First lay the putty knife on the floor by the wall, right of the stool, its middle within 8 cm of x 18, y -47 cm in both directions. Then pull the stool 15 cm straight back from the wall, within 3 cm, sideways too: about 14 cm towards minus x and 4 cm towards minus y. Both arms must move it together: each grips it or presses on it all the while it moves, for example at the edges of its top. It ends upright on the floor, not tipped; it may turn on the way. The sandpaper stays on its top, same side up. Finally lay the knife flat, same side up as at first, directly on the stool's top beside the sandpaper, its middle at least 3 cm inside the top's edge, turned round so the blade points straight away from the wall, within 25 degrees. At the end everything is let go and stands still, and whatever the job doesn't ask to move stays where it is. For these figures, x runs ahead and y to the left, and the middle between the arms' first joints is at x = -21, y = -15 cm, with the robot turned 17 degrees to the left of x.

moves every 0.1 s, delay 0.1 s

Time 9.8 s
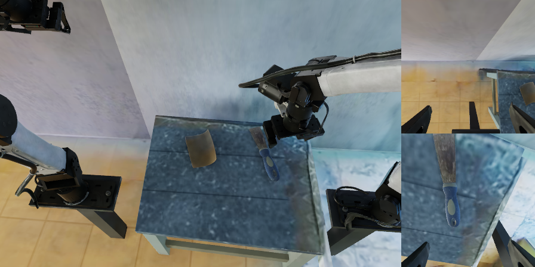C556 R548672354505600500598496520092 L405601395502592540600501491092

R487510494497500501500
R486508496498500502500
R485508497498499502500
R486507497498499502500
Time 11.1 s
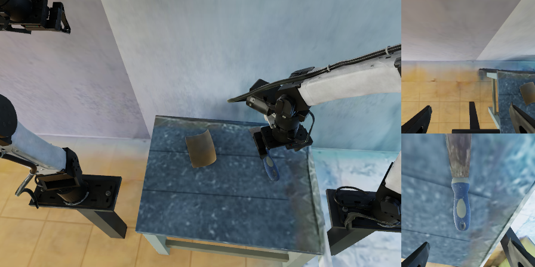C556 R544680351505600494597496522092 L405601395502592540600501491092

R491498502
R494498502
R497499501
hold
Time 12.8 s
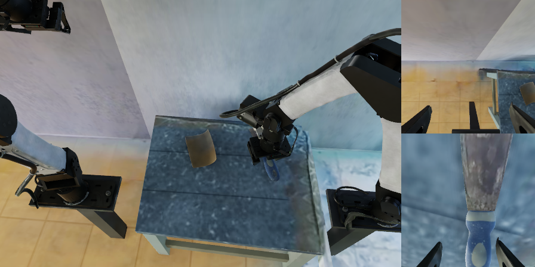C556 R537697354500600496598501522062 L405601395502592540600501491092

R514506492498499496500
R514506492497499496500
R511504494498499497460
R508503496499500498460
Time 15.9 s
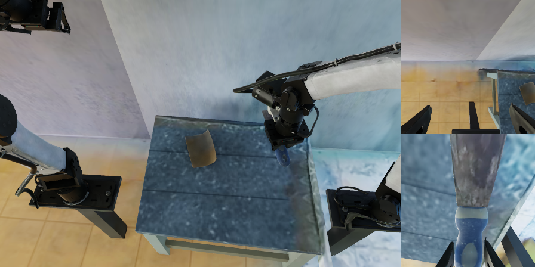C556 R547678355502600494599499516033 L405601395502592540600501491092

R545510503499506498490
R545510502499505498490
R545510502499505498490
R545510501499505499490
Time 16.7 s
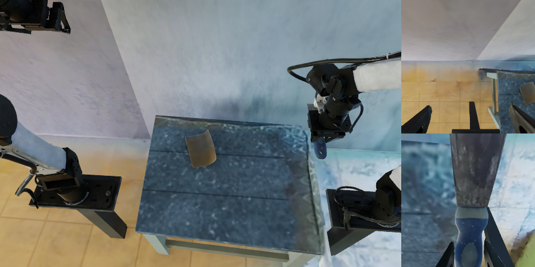C556 R576681362500600495600500494033 L405601395502592540600501491092

R542517499498503499490
R540520498497503499490
R539524496496503499490
R536531494495502499490
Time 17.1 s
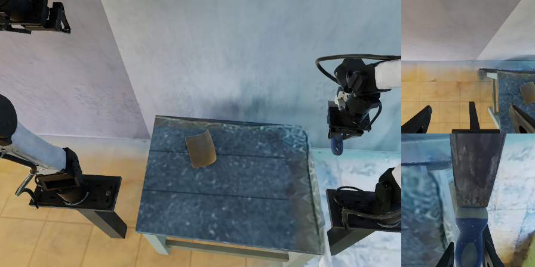C556 R590684366499600498599500485033 L405601395502592540600501491092

R534535490494502499490
R531538489493502499490
R528540488493502499490
R524543488494501500490
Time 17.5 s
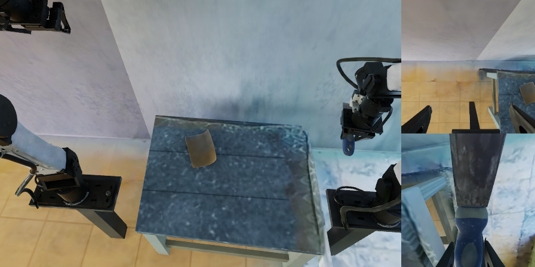C556 R600690369500600498598500478033 L405601395502592540600501491092

R521545486493501500490
R517547484493500500490
R513549483493500500490
R509549482493500500490
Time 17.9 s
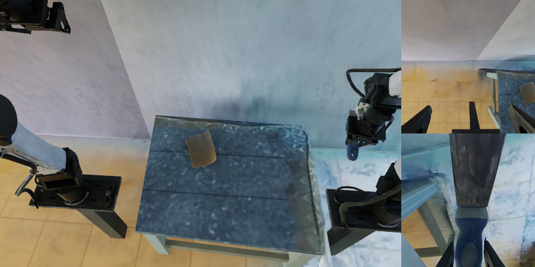C556 R610704371500600499596500474033 L405601395502592540600501491092

R506550480493500501490
R503550482493499501490
R502549483494499501490
R500548487495499500490
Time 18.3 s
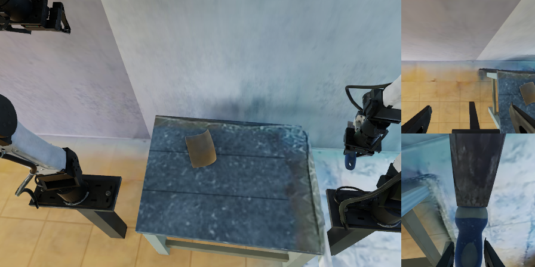C556 R612719369499600496596500472033 L405601395502592540600501491092

R500547490497499500490
R499548490496499500490
R498548487495499500490
R498548487496499500490
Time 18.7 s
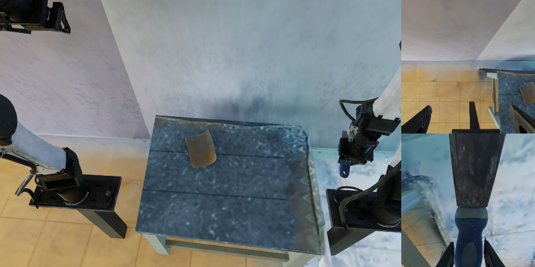C556 R613734370499600496596500473033 L405601395502592540600501491092

R498548487496499500490
R498548486496499500490
R498548485496499500490
R497548484496499500490
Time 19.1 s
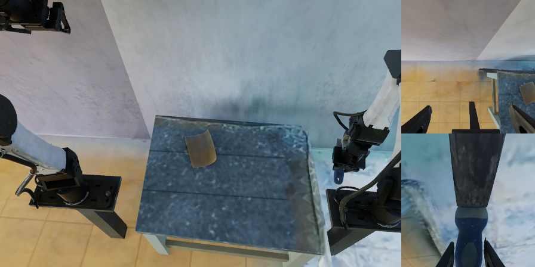C556 R613748370499600496596500473033 L405601395502592540600501491092

R497548484496500500490
R497548483496500500490
R497544483496500500490
R497534482496500500490
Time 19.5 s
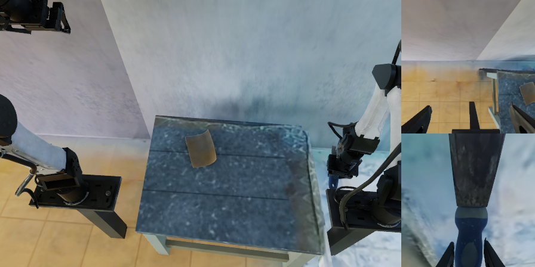C556 R613763371499600496596500473033 L405601395502592540600501491092

R497529483496500500490
R497526484497500500490
R497525483497499500490
R497522480496499500490
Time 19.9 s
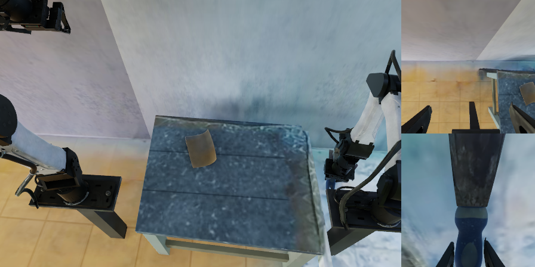C556 R613770371499600496596500473033 L405601395502592540600501491092

R496518480496499500490
R497516481496500500490
R497516482496500500490
R496517481496500500490
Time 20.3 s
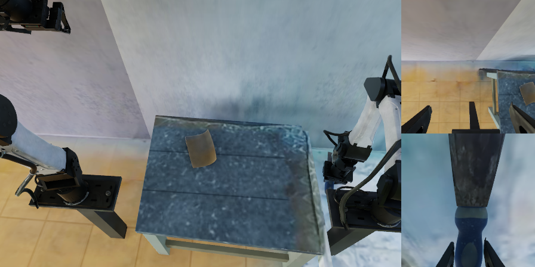C556 R613774371499600496596500473033 L405601395502592540600501491092

R496517480496500500490
R496517478495500500490
R496513479495500500490
R496510479496500500490
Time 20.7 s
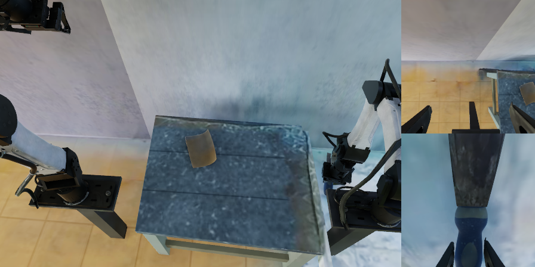C556 R613777371499600497596500473033 L405601395502592540600501491092

R496508479495500500490
R496508478495500500490
R496508479495500500490
R496508478495500500490
R496507481496500500490
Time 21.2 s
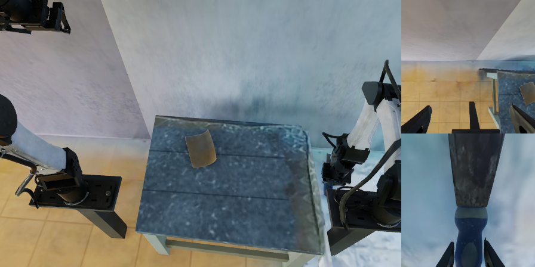C556 R613778370499600496596500473033 L405601395502592540600501491092

R497504487
R499501493
R500500497
hold
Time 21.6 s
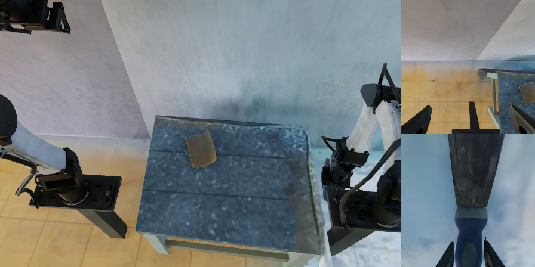C556 R612779367499600493596500473033 L405601395502592540600501491092

R500500500500500500540 L502507499499498497500
R500500499500500500540 L503514499497495494500
R500500499500500500540 L507523498495491488500
R500500499500500500522 L510527497494488484500
R500490498500500500516 L511531496493486481500
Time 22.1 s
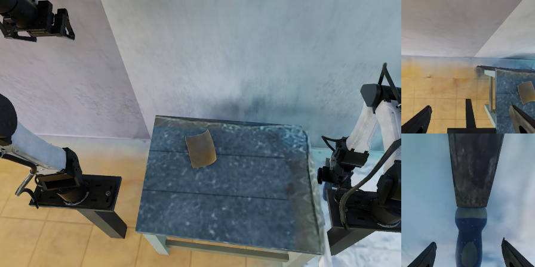C556 R612779367499600494596499473081 L406608395505594535600496495092

R500480498500500500506 L512531495493484480500
R498466502500503503500 L513530495493484480500
R499455517503506505500 L514529495492484480500
R501462526506506504500 L511518496495488484500
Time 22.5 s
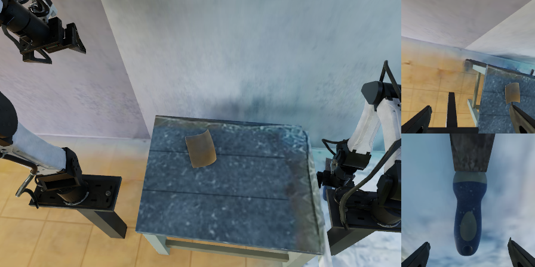C556 R611776361498599489596499473091 L408620394516595527598481509092

R496469525506510508500 L511519497494487484500
R489474514503514512500 L511524498493486483500
R485475511502517516500 L513532496490485481500
R485475516503519517500 L514535496488485480500
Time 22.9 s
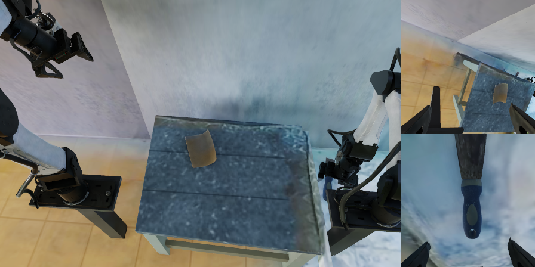C556 R610766365491599491593505464091 L410630393528594521591467525092

R485475520503520518500 L514537497486485480500
R484475519503520518500 L514537497485485480500
R484475519502519518500 L514537497485485480500
R483475518501519519500 L514537497485485480500
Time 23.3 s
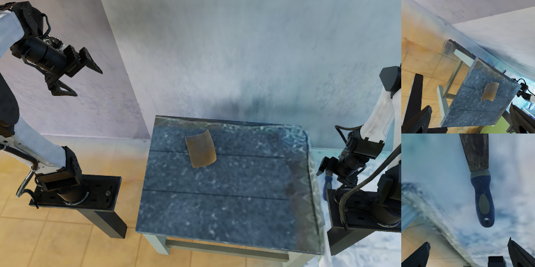C556 R606761366476597493583517447091 L413644392541590512580458543092

R484474519500519519500 L515536496484485481500
R484473520500519519500 L515536496483485481500
R485473522500519518500 L515536496483486482500
R485473523500519518500 L514536497483486482500
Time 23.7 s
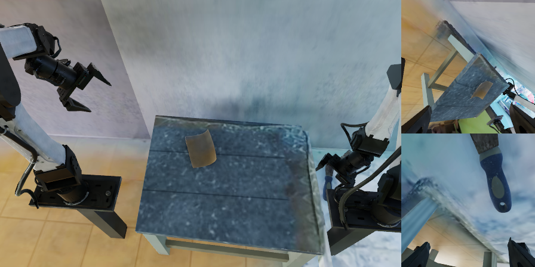C556 R601756366459591494569526432091 L416658390554584503565455561092

R486473522499518518500 L514535496482487482500
R486472522498518519500 L514535496482487483500
R487472523498518519500 L515535497482488483500
R488472527499518518500 L515535498482488484500
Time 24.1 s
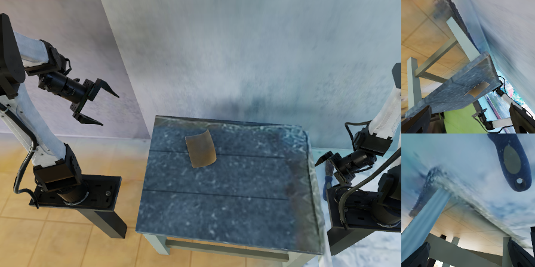C556 R596751365444583495551530420091 L419673389566575495551459576092

R490472529499517518500 L516535499483489484500
R490471529498517518500 L516534499483489485500
R490471529497517518500 L517533499483490485500
R490471528496516518500 L518532502484490486500
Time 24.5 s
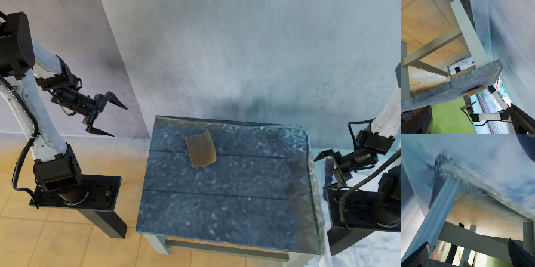C556 R591746366431572498533529410091 L423687387576563488539469587092

R491470527496516518500 L518532507486491487500
R491471527496515518500 L518531510487491487500
R491471526495515519500 L520531510487492487500
R491471526494515519500 L521531510487492488500
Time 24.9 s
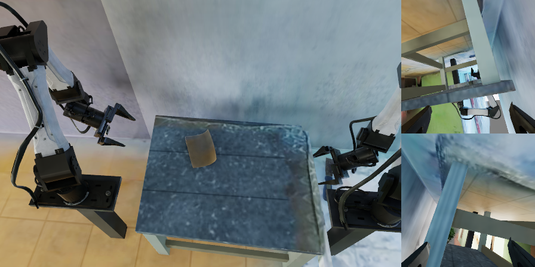C556 R587740368420560500517522404091 L428701387584552485529481594092

R490472524494514519500 L522531511488493488500
R489473521492513519500 L522530511488493488500
R493480519496510514500 L516518509492494491500
R493482517496509513500 L514515509493494492500
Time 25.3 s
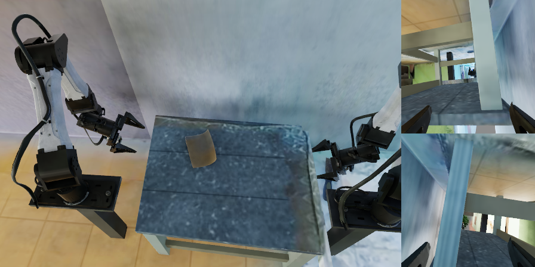C556 R584734372412548504503513401091 L433714387589542483523491597092

R492483513495508513500 L514514510494495492500
R491484511494508514500 L514518510493495492500
R493488510496506511500 L512512505494496493500
R494490510497505509500 L510509506495496494500
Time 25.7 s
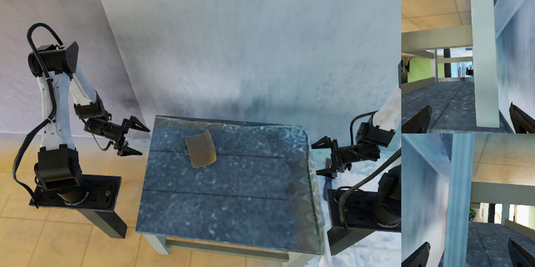C556 R583731373408540507495506400091 L437720388592536483520496598092

R495490510498505508500 L509507508497496495500
R495491510499504508500 L509508507497497495500
R495491508499504507500 L509507505496497495500
R495492508499503507500 L509506505496497495500
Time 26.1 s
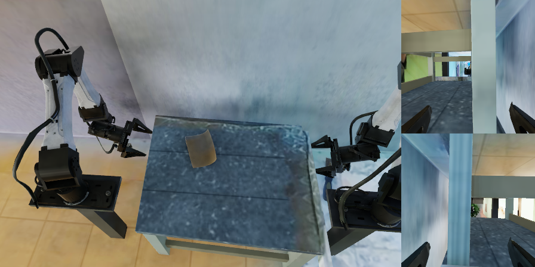C556 R582729374407535508492503400091 L438724389593533484518498598092

R495492508499503506500 L508505504496497496500
R495493508499503506500 L508505505497497496500
R495493508499502506500 L507505505497498496500
R496494507500502505500 L506503504497498496500
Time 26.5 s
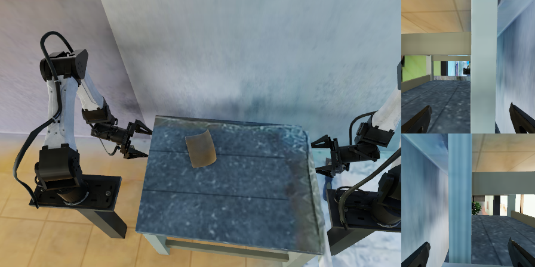C556 R582728374406533509490500400091 L440726390594531484517500599092

R496494507501502504500 L505500503498498497500
R497495507501502504500 L504498502498498497500
R497495507501502504500 L504497502498498497500
R497496506501501503500 L504498502498498497500
